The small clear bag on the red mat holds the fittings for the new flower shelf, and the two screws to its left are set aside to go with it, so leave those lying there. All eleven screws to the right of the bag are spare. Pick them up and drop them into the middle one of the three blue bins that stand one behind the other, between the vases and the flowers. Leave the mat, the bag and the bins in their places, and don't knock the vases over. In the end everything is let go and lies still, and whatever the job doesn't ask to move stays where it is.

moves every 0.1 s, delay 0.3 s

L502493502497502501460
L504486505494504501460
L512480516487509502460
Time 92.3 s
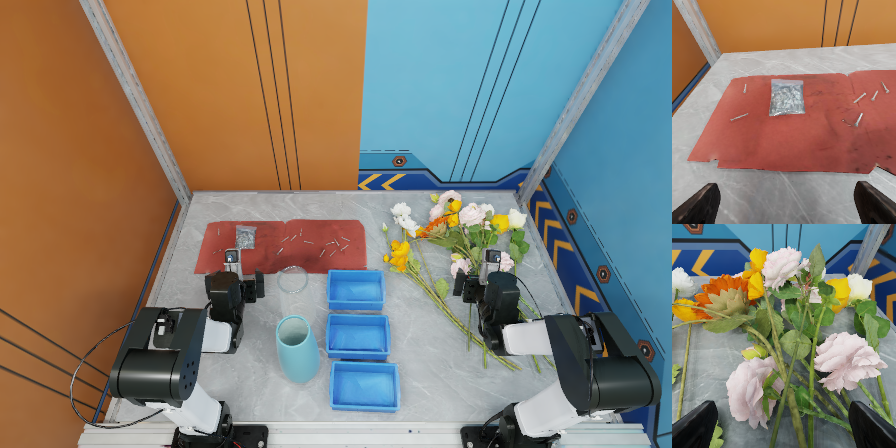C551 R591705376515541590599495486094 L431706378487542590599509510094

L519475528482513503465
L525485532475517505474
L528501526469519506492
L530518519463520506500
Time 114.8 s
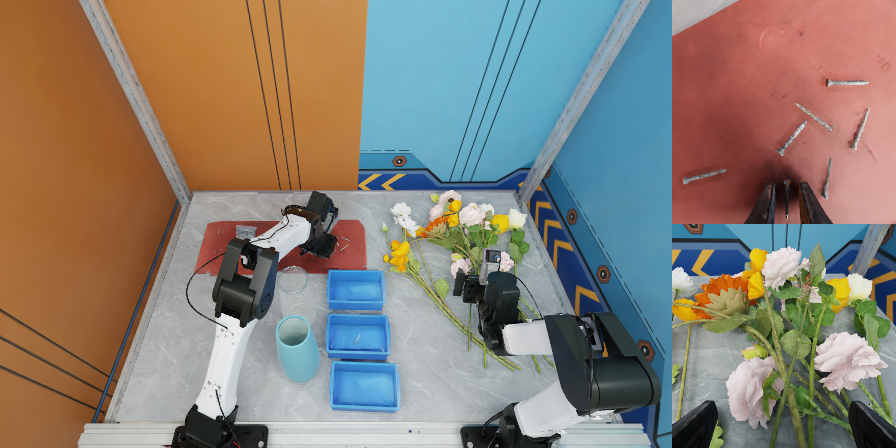C551 R591705376515541590599495486094 L487722405517593532589499454017

L500511495497500501495
L500511494496500501495
L500511494496500501495
L500511494496500501500
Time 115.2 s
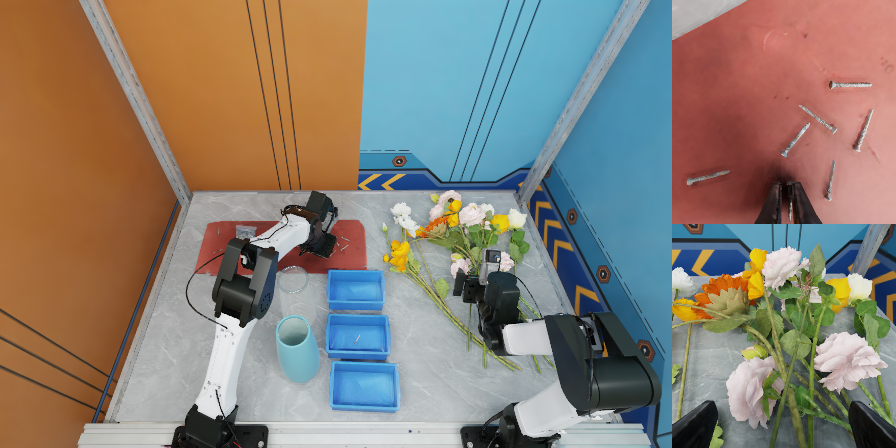C551 R591705376515541590599495486094 L487722406517593533589500455008

L500511494496500501500
L499512492496500501500
L500512492496500501500
L499512492496500501500
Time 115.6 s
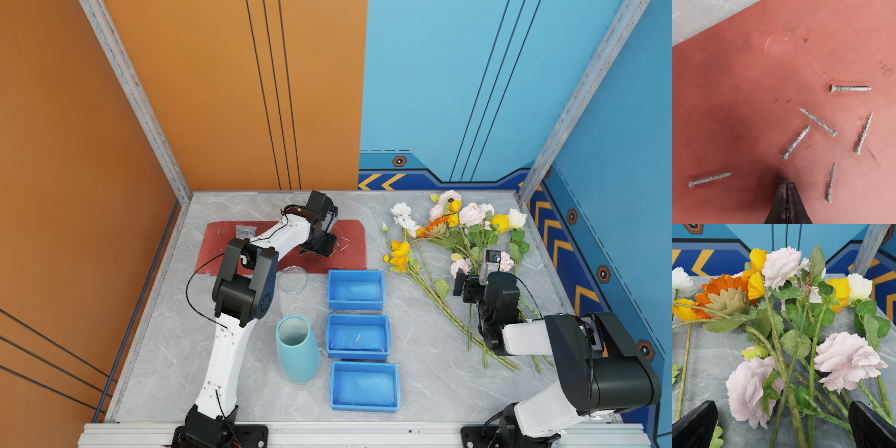C551 R591705376515541590599495486094 L487722406517593533589500455001

L500495494497500501507
L500477495
L498464491
L497453490
L496451487
L495444486
L497443491505500498500
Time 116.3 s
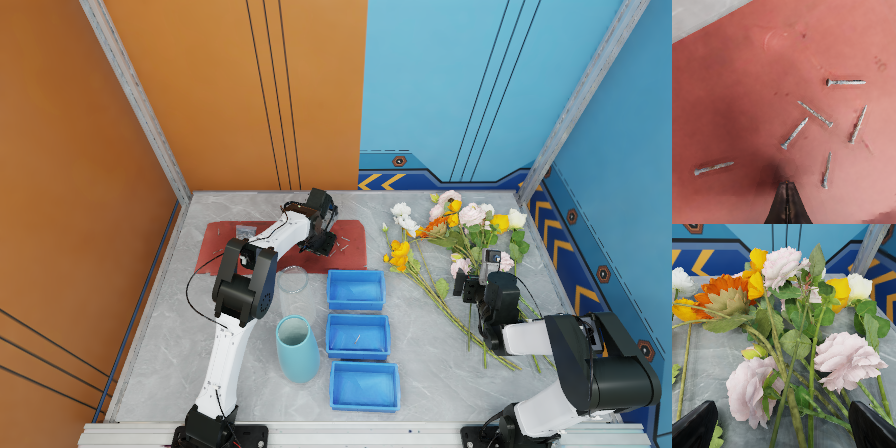C551 R591705376515541590599495486094 L486720405516594530589499455001

L498449494506500497500
L499462496505500498500
L498474496503500499500
L498480496
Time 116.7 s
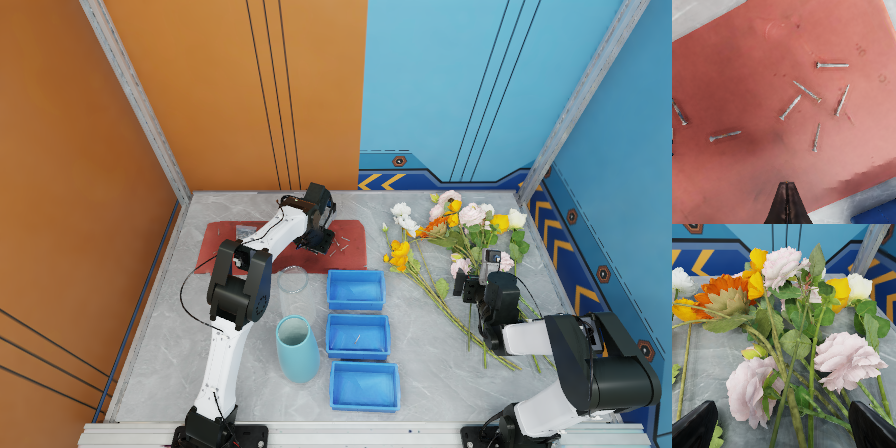C551 R591705376515541590599495486094 L485712401515595528589499455001

L498480497
L499479497
L499479498
L499479498503500499500
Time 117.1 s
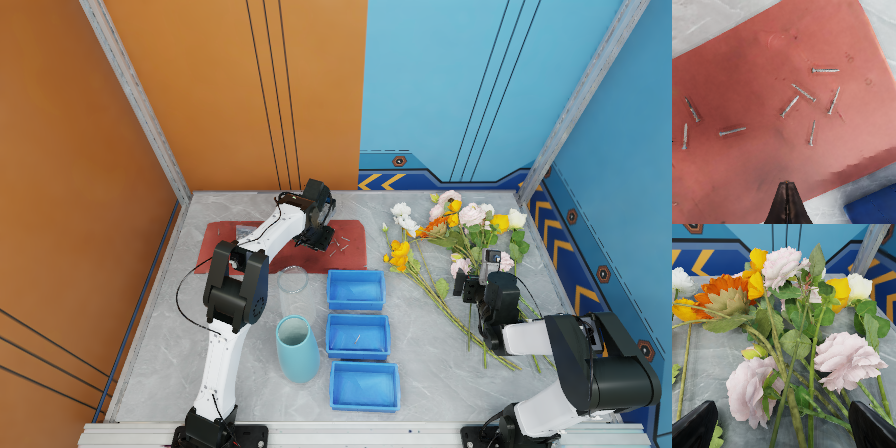C551 R591705376515541590599495486094 L485709401516594529589499455001

L499479498503500499500
L499479499503500499500
L499479499503500499500
L499479498503500499500
L499479499503500499500
L499479499503500499500
L499479499503500499500
L499479499503500499500
L499479499503500499500
L500479499503500498500
L500481500503500498500
L500488501
L500496500
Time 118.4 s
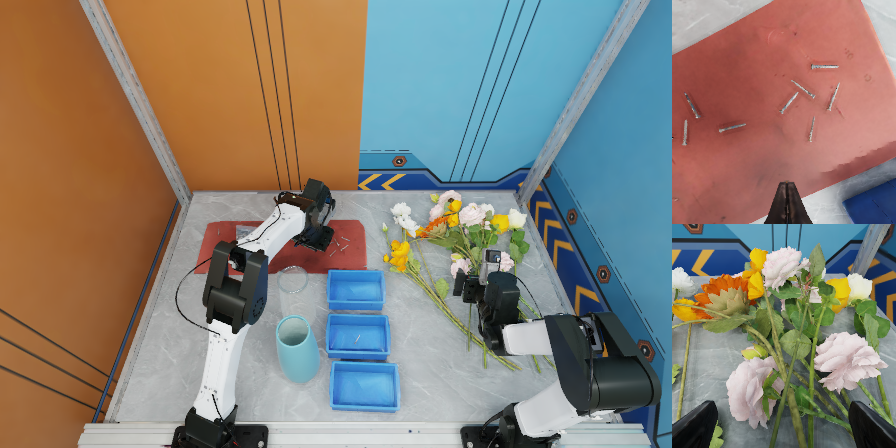C551 R591705376515541590599495486094 L485708400516594529589499455001

hold
hold
hold
L506493494
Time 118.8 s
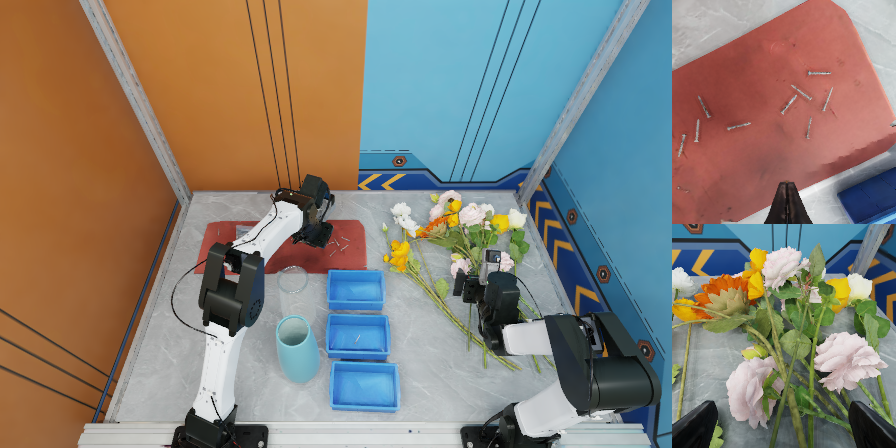C551 R591705376515541590599495486094 L485704401517594531589499455001

L511487488
L526482471499501500500
L539480458497501501500
L551484444494502503500
L552489438492501505500
L543494435490499507500
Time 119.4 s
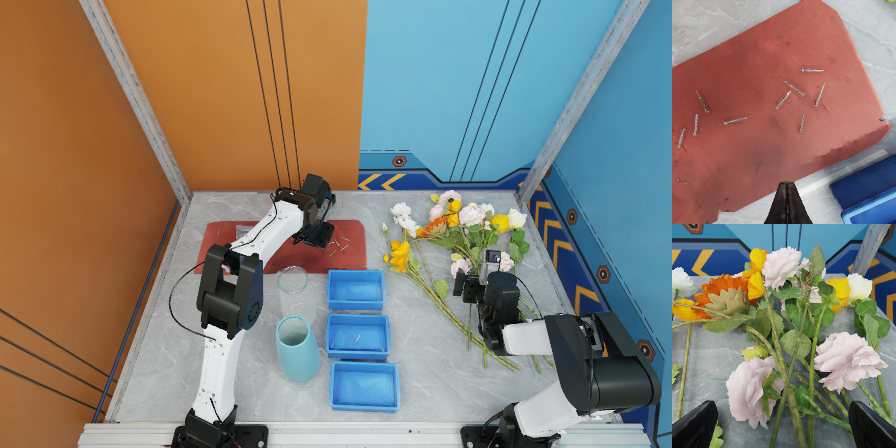C551 R591705376515541590599495486094 L487700397517594530589498454001

L536494436489497508500
L529492435489496509500
L527489433490496509500
L516494429490496509500
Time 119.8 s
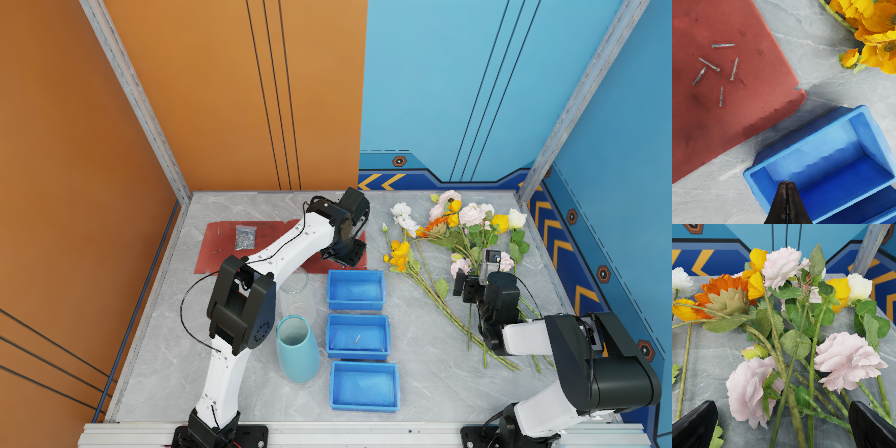C551 R591705376515541590599495486094 L506697377516596521585497448001

L506499425489496510500
L489517435490495510500
L478537445490495510500
L478550465491496509500
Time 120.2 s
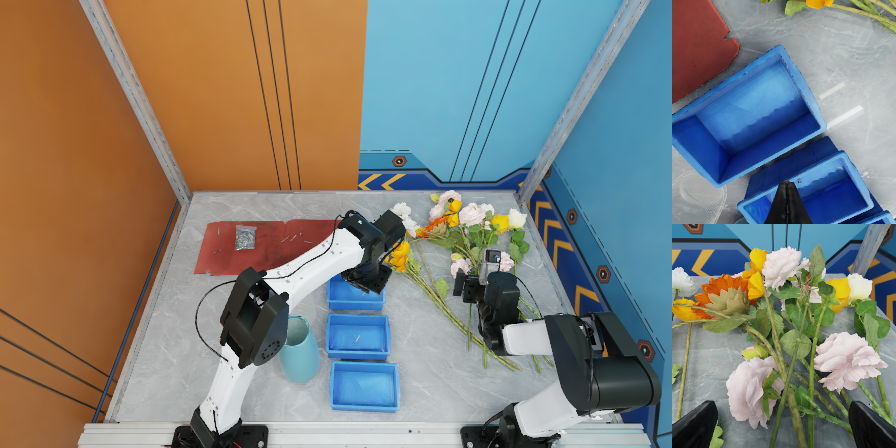C551 R591705376515541590599495486094 L516695355510599510585497447001

L488552483494496505500
L500542496498498501500
L504538499
L504528500
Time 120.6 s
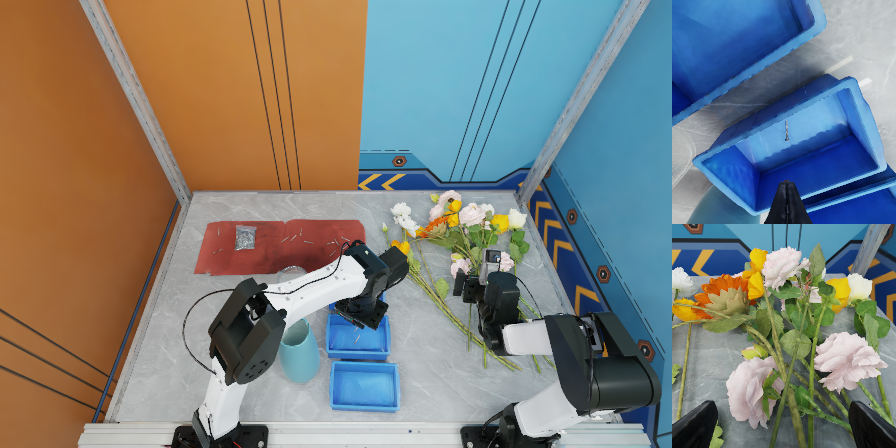C551 R591705376515541590599495486094 L510704338499600500586501448001

L502522500
L500518498498499503500
L498518497497499504500
L496518496496499505500
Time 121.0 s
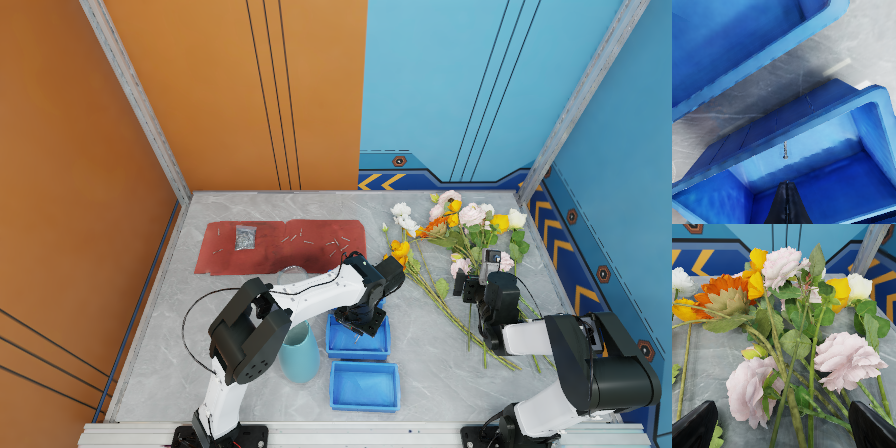C551 R591705376515541590599495486094 L510711338502600501586499449001

L496518495496499505500
L496518495496499505500
L496517495496499505500
L496517495496499505500
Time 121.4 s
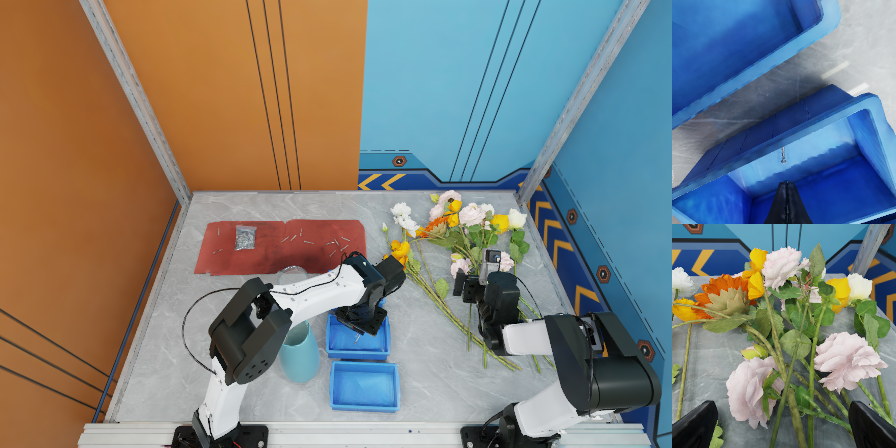C551 R591705376515541590599495486094 L511711338503600501586498449001

L496517496497499505500
L496517496497499505500
L495517496497499505500
L495517496497499505500
L495517495497499505500
L495517495497499505500
L495517495496499505500
L495517495496499505500
L495517495496498505500
L495517495497499505500
L495517496497499506500
L495517496497499506500
L495517496497499506500
L495516496497499505500
L495516496497499505500
L496514496497499505500
L496511497498499504500
L497511497498499504500
L497510497498499504500
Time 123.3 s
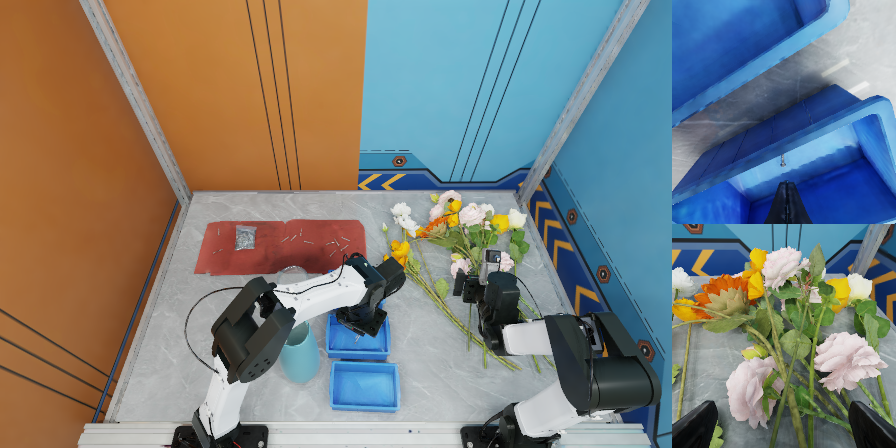C551 R591705376515541590599495486094 L511712338502600500586498449001

L497510497498499503500
L497510497498499503500
L497509497498499503500
L497509497498499503500
L497509497498499503519
L497509497498499503519
L497509497498499503511
L497509497499499503500
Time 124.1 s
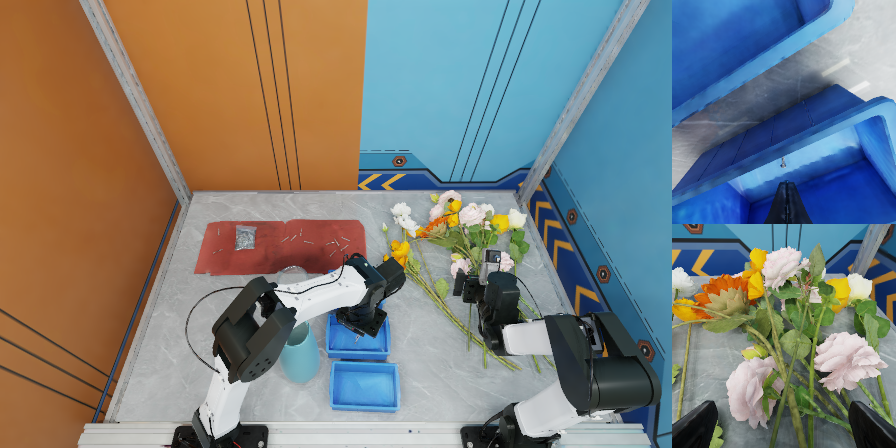C551 R591705376515541590599495486094 L511713338502600500586498449005

L498506498
L498503498
L498489500
L499476502502500500500
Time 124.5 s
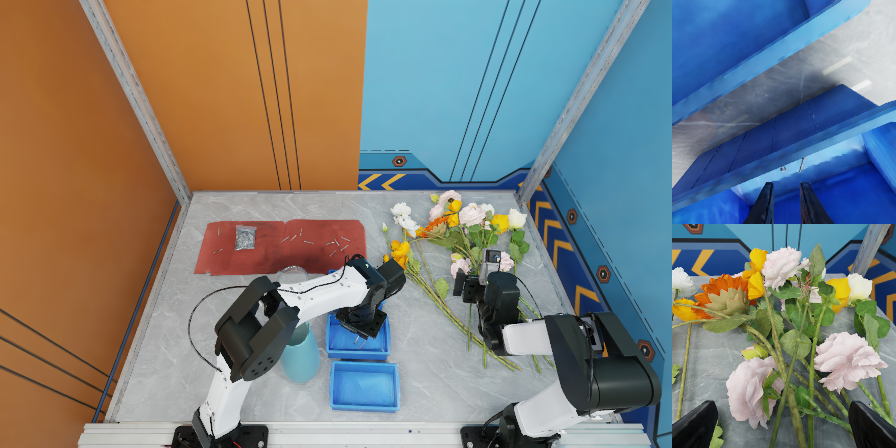C551 R591705376515541590599495486094 L511714338500600499586499450019

L503455512505500499500
L509437522508500497500
L511438543510500495500
L506451558510500496500
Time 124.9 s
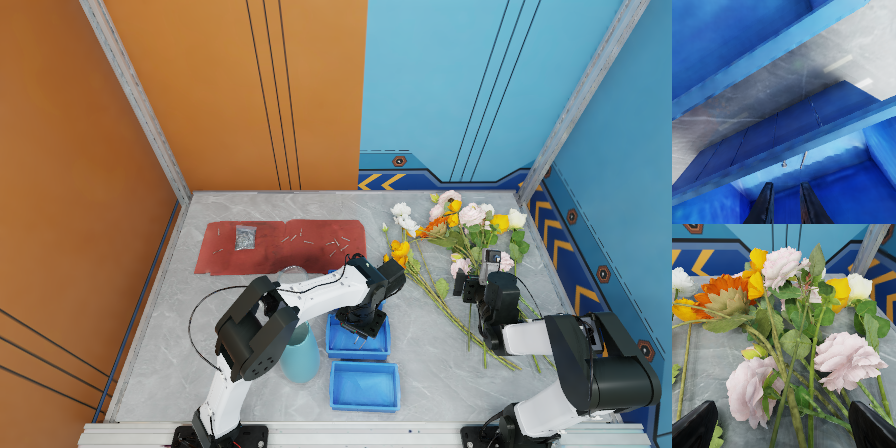C551 R591705376515541590599495486094 L511712338500600498587499450019

L493479569509500499500
L485501573508501502500
L477512571508502502500
L476511572510503499500
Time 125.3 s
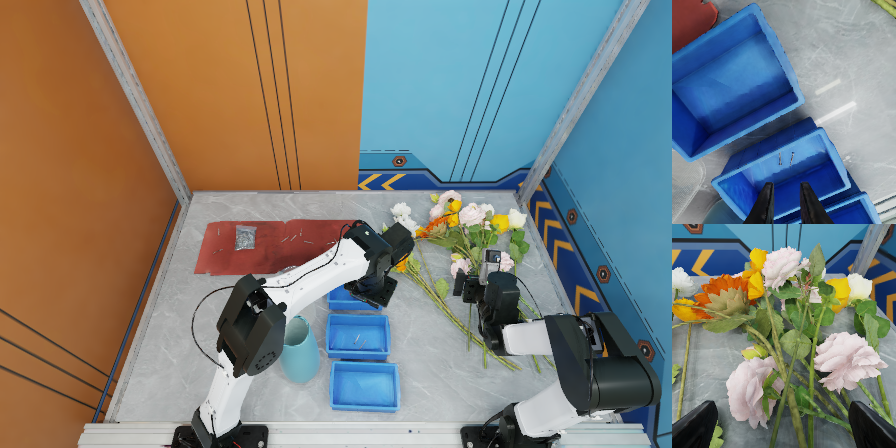C551 R591705376515541590599495486094 L517694352510599510588496452019

L471509572513504496500
L470508574515504494500
L469514570516505493500
L469523564515505494500
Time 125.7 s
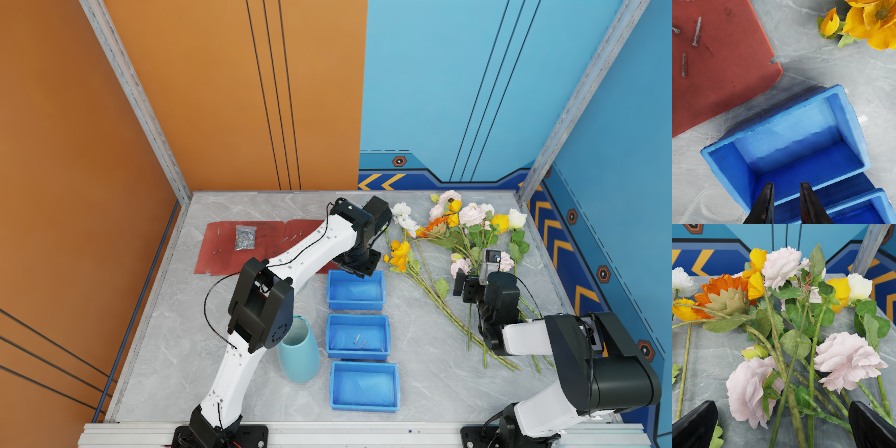C551 R591705376515541590599495486094 L507700376508599514589499455019

L477533550513506494500
L487534543513506494500
L500528532511506494500
L508520527511505495500
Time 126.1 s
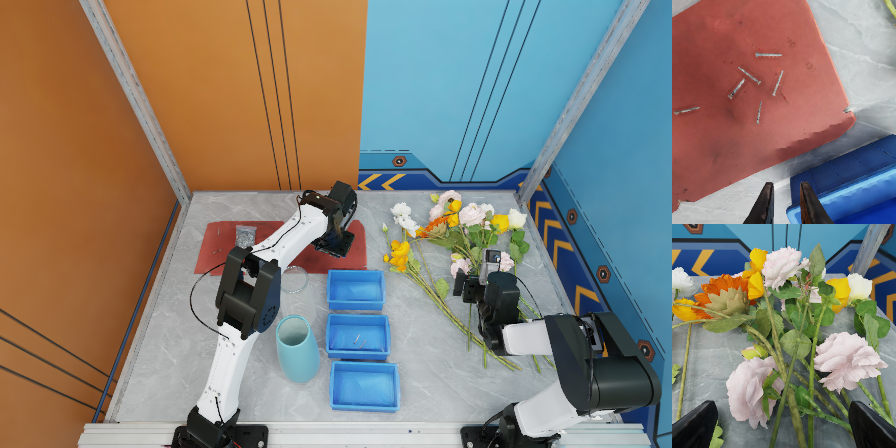C551 R591705376515541590599495486094 L493707394512596525590500456019

L511508520509504496500
L509501515507504497500
L508497511506503497500
L507496509505503497500
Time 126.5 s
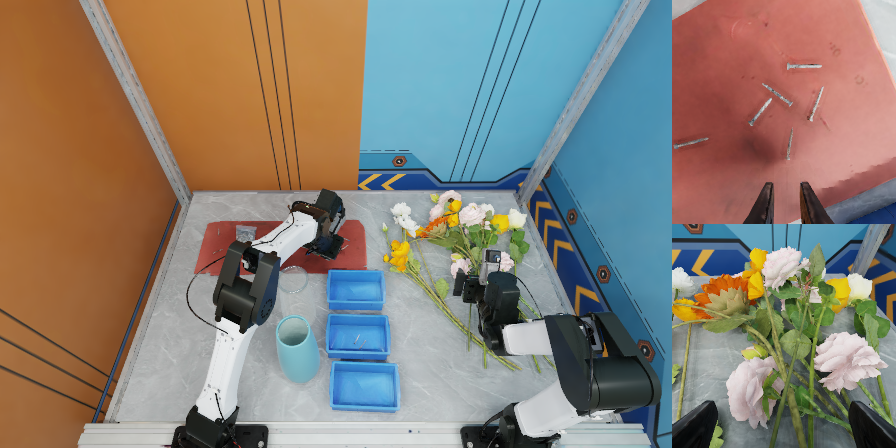C551 R591705376515541590599495486094 L491716399515595529589500454019

L506497508504502498500
L505498507504502498500
L505498506504502498500
L505498506504502498500
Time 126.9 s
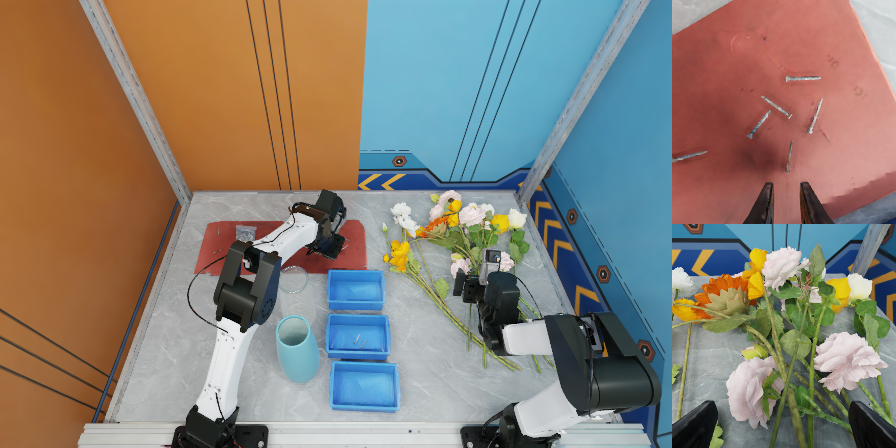C551 R591705376515541590599495486094 L492717401516594531588500453019

L504497506503502499500
L505496506503502499500
L505495506504502498500
L505495506504502498500
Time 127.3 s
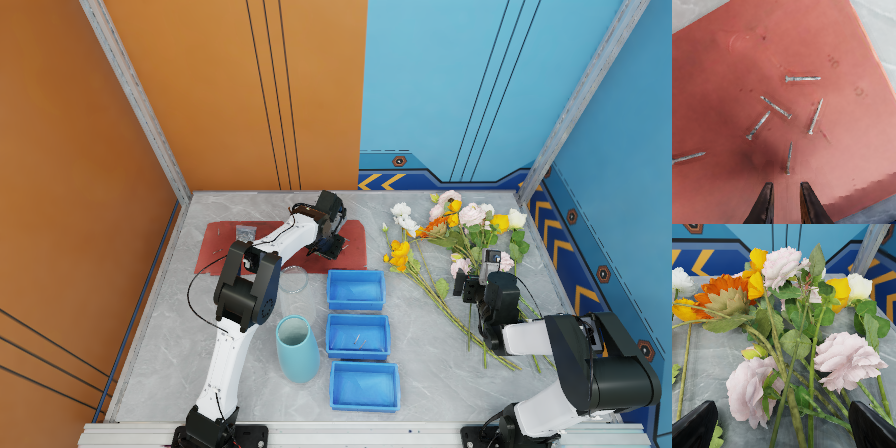C551 R591705376515541590599495486094 L492717401516594531588500453019

L505496506503502498500
L505496506503502499500
L505496506503502499500
L504495506504502499500
L504495507504502499500
L504495506503502499500
L505495506503502498500
L505495506503502498500
L505495506503502499500
L504495507504502499500
L504495507504502499500
L504495506504502499500
L504495506503502499500
L505498508503502498500
L506501509502501498500
L506503510
L507502511
L508498513503501498500
L509495515504501497500
L509493515505501497500
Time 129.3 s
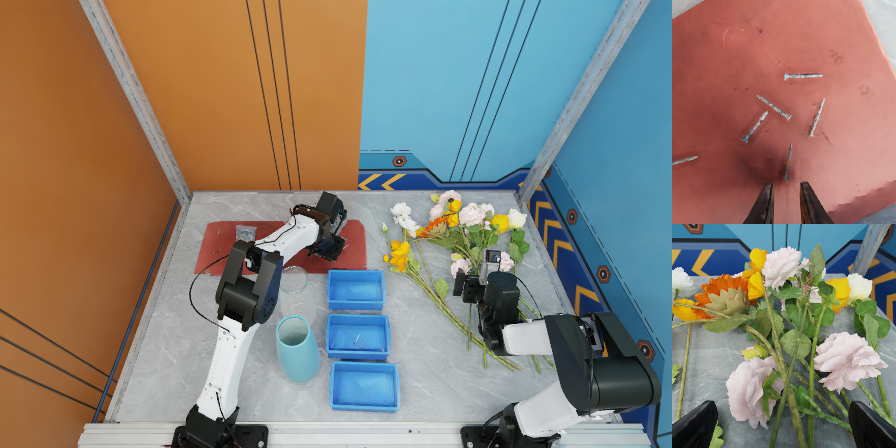C551 R591705376515541590599495486094 L492720401516594530588500453019

L507496510503501497500
L506498509503501498500
L506500509502501498500
L506501508
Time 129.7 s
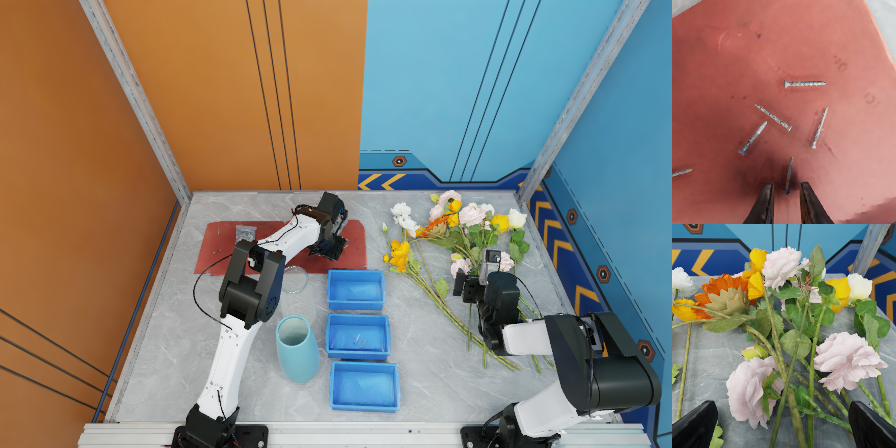C551 R591705376515541590599495486094 L493721402516594530588499453019

L505500508502501498500
L504503506
L504506506501501499500
L504508505
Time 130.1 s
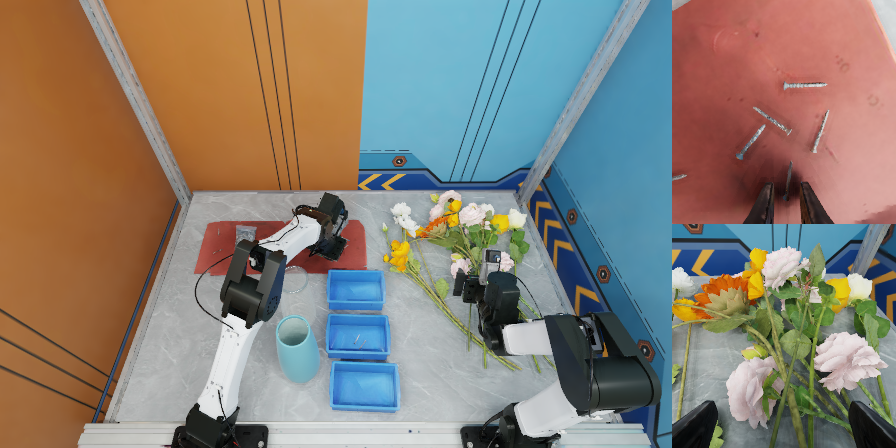C551 R591705376515541590599495486094 L493722403517594529588499453019

L500500500500500500500
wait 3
L500506499499500500500
L499512498498500501500
L499511498498500501495
L499511498498500501495
L500511498498500501494
L500511497498500501494
L500511497498500500495
L501511497497501500495
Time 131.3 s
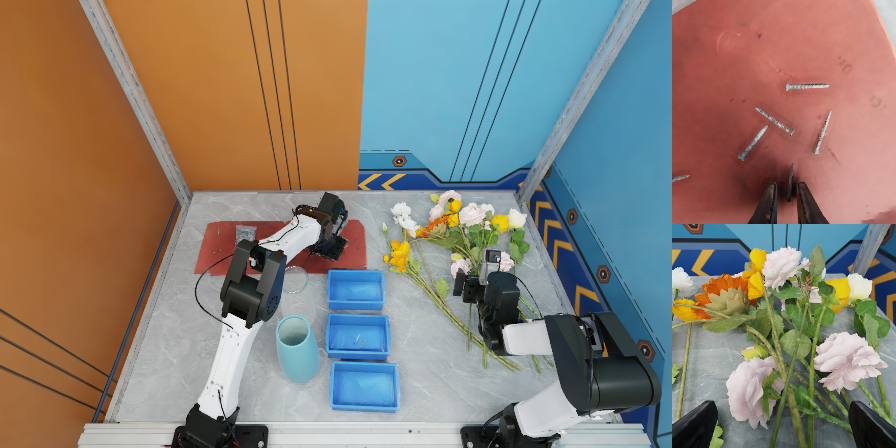C551 R591705376515541590599495486094 L493722403516594530588500453014

L501511497497501500495
L502511496497501500495
L502511496497501500500
L502511496497501500500
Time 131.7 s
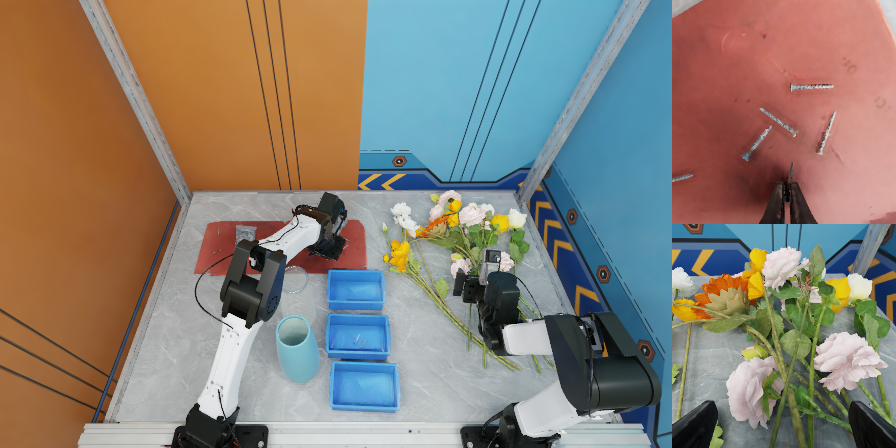C551 R591705376515541590599495486094 L493722403515594530589501453004

L502511496497501500500
L503494497498501499507
L503476498499501499500
L500463495
L498451495
L497446495504500498500
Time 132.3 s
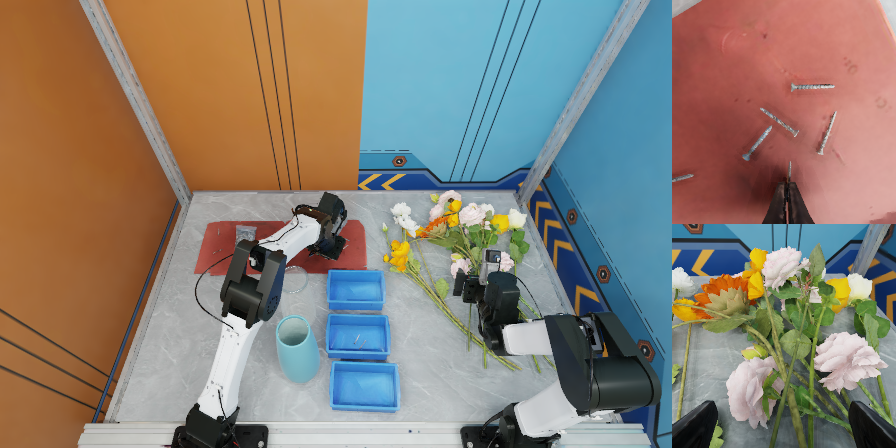C551 R591705376515541590599495486094 L493722403515594529588500453003

L497439494506500497500
L499438498508500497500
L499443500509500496500
L500456502508500497500
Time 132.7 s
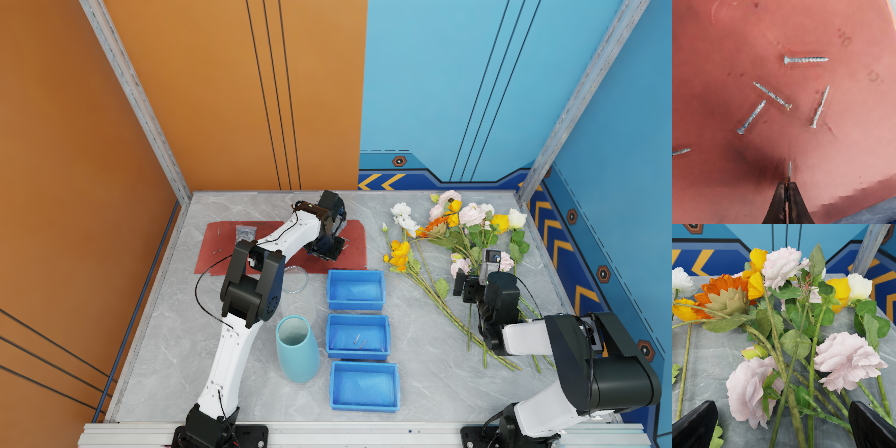C551 R591705376515541590599495486094 L491719399513597522588499453003

L501465503507500497500
L500470504506500498500
L501470505507500498500
L501469506507500497500
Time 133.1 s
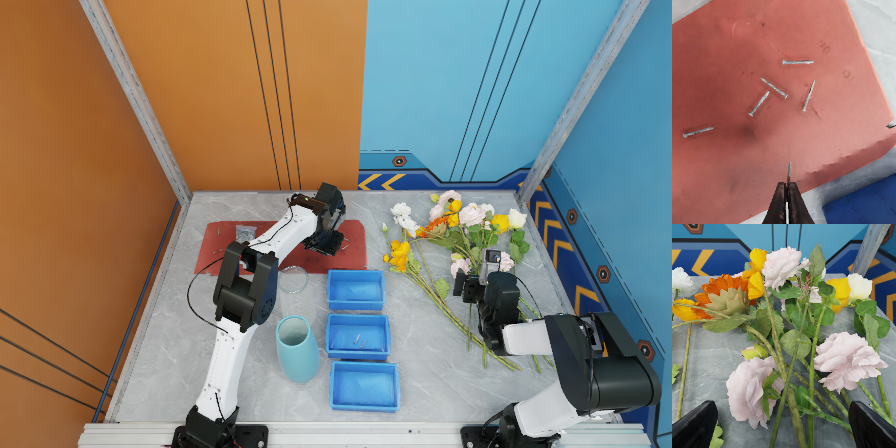C551 R591705376515541590599495486094 L491711398514596524588498453003

L502469507508500497500
L502469507508500497500
L502469507508500497500
L502469507508500497500
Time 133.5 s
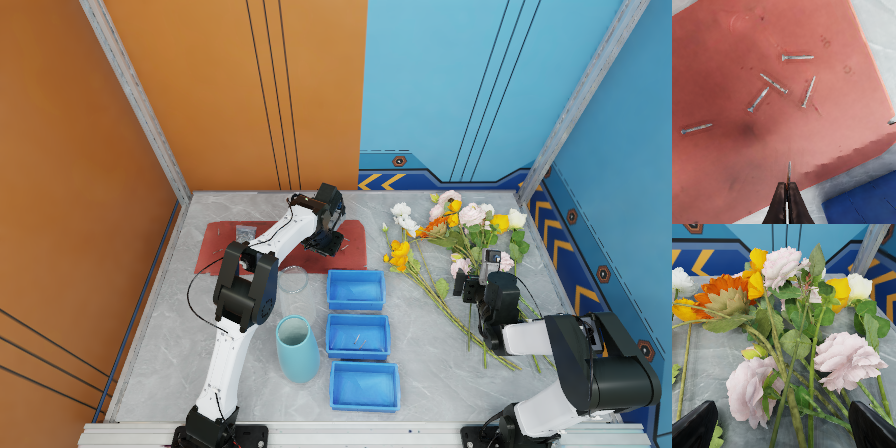C551 R591705376515541590599495486094 L491712397514596523588498453003

L502469507508500497500
L502470507507500497500
L501476506506500498500
L501486505504500499500
L501494504
L500495504
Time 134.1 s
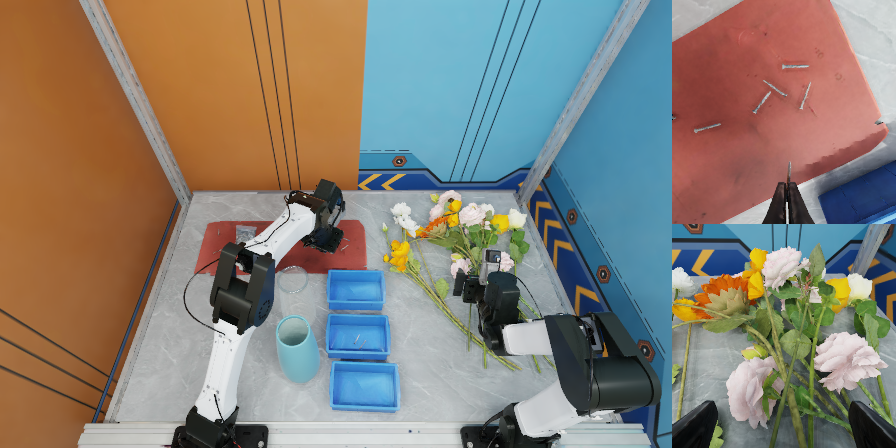C551 R591705376515541590599495486094 L491706398516595526588499453003

L501495504
L501495504
L501495504
L501495504
L501495504
L501495504
L501496504
L501496504
L501496504
L501496504
L505488495501502500500
L509482487499504501500
L520478466495508504500
L530477447492512507500
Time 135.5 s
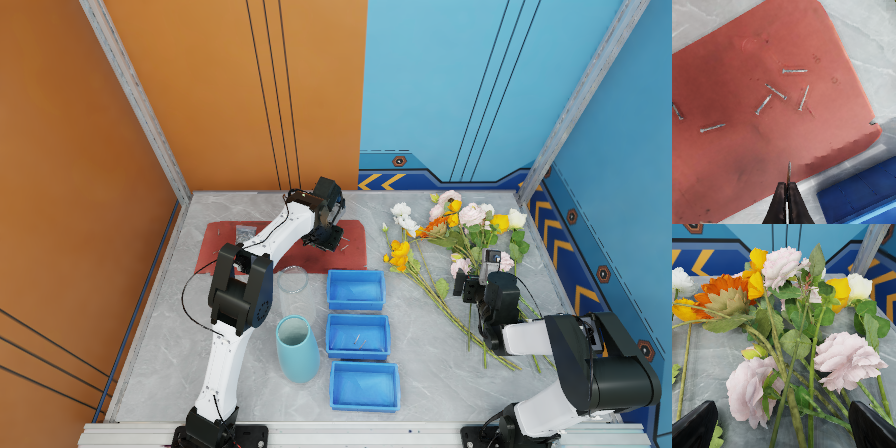C551 R591705376515541590599495486094 L491705398516595528588499453003

L537481429490515509500
L536487421488515511500
L527492419488513512500
L519497419487510513500
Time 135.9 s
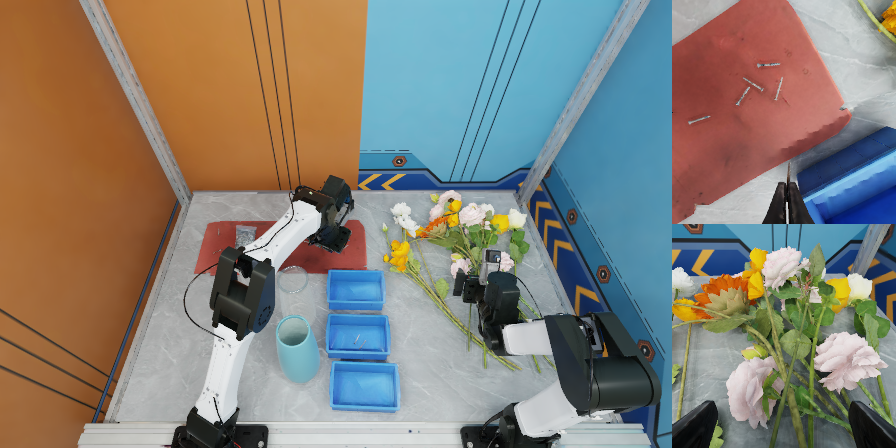C551 R591705376515541590599495486094 L498699390516596524584499446003

L511502416488508513500
L505506414488508513500
L493525422489507513500
L486540434490506512500
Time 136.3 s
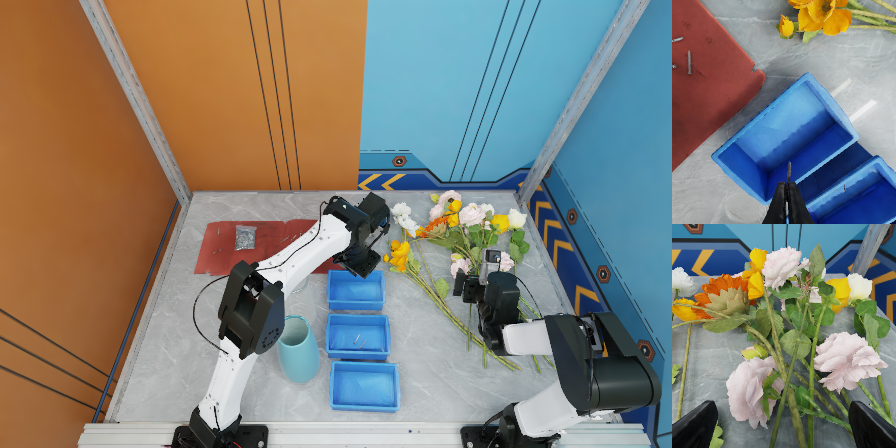C551 R591705376515541590599495486094 L512693366513598513574499432003

L483554457492504510500
L487558479495502507500
L494549494498501503500
L498542498
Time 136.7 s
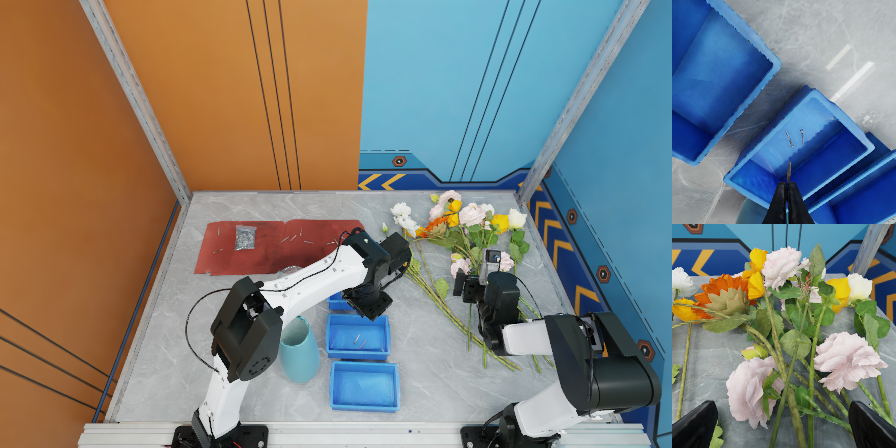C551 R591705376515541590599495486094 L513699341503600502565499424003

L499531499
L497524497498501503500
L494520495497501505500
L492520493496501506500
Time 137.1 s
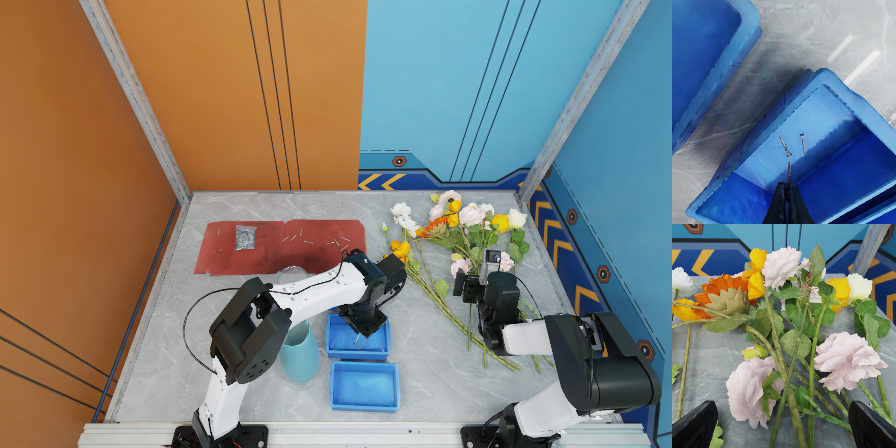C551 R591705376515541590599495486094 L511710338502600501565499424003

L490520492495500507500
L490520493495500507500
L490520493495500507500
L490520492495500507500
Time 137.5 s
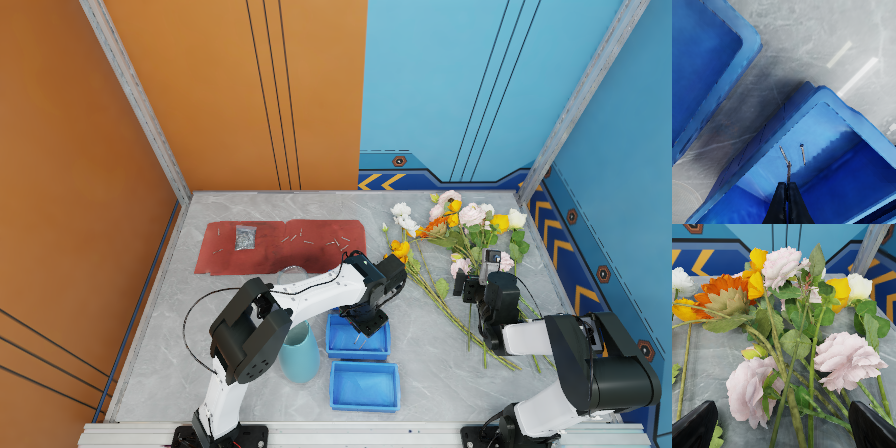C551 R591705376515541590599495486094 L513710339504600503565499424003

L490520492495501507500
L490520492495501507500
L490520492495500507500
L490520492495500507500
L490520492495500507500
L490520493495500507500
L489520493495500507500
L490518493495500506500
L491514493496501505500
L491513493496501505500
L491513493496501505500
L491513492496501505500
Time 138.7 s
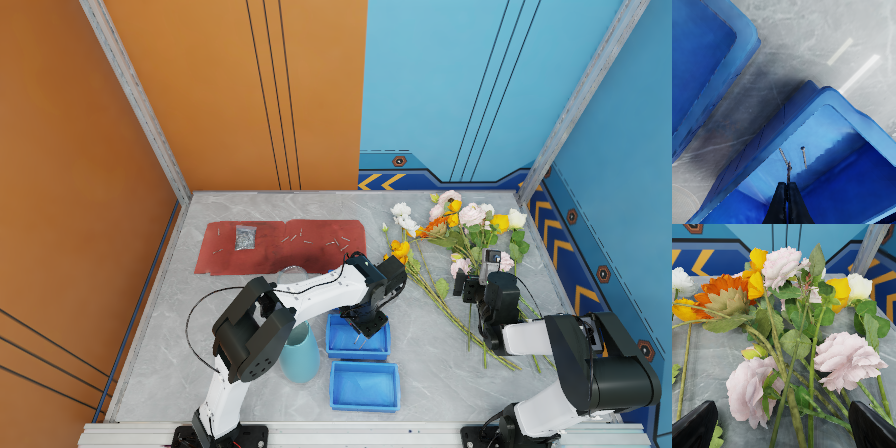C551 R591705376515541590599495486094 L512712339503600502565499424003

L492513492496501505500
L491513492496501505500
L491513493496500505500
L491513493496500505500
L491513493496501505500
L491513492496501505517
L491513492496501505517
L491513492496501505511
L491513493496501505500
L491513493496500505500
L492512494497500505500
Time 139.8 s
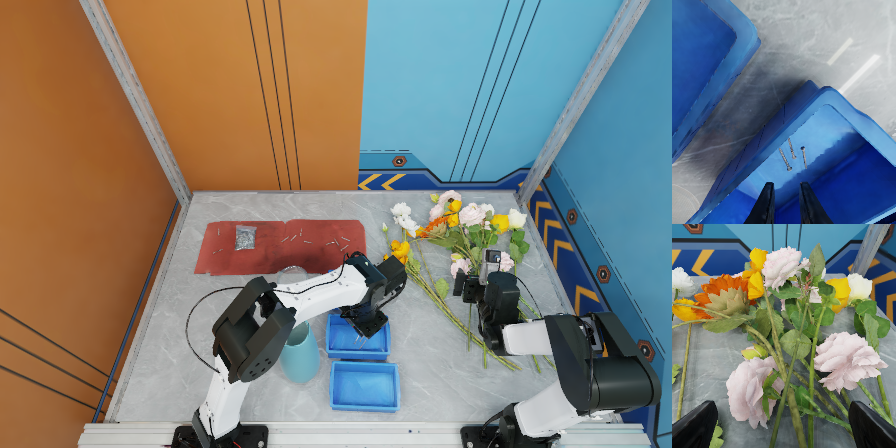C551 R591705376515541590599495486094 L512712339503600502565499424019

L494496495497500504500
L494482497498500503500
L497460510499501502500
L501441523501502500500
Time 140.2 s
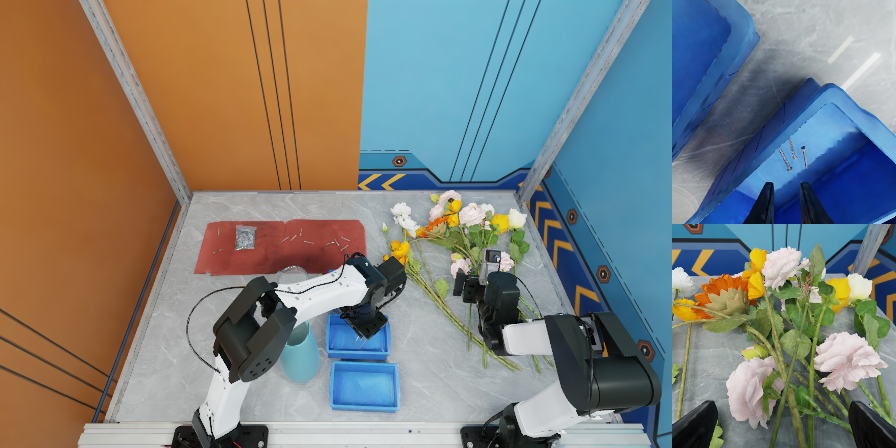C551 R591705376515541590599495486094 L512713339502600501564499424019

L497448546503502497500
L488469560502502499500
L476500566500504500500
L473517568500506499500
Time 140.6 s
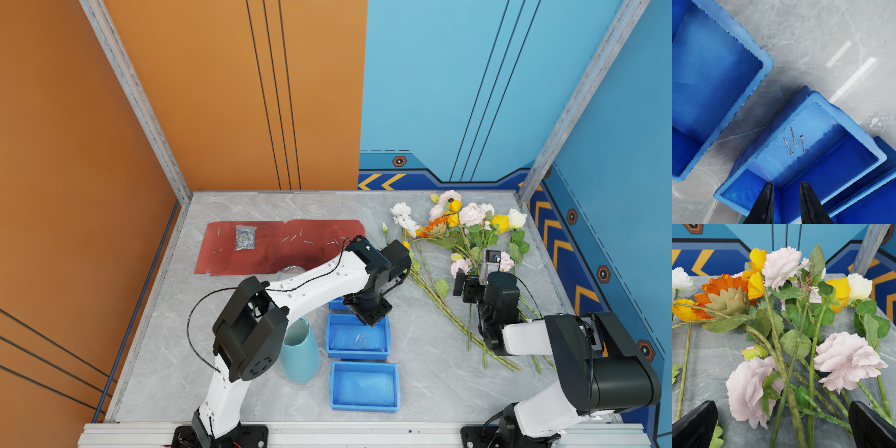C551 R591705376515541590599495486094 L515698344506600505564499423019

L472522567504508494500
L476519571508510489500
L478518575513511484500
L478521576515512482500
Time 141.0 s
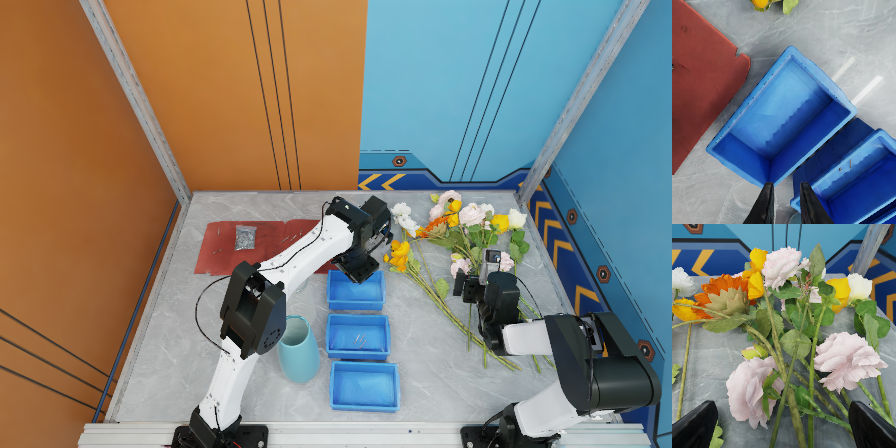C551 R591705376515541590599495486094 L508695367509599508565500424019

L478527574517513480500
L478532571518513479500
L485535561518513479500
L493533554518513480500
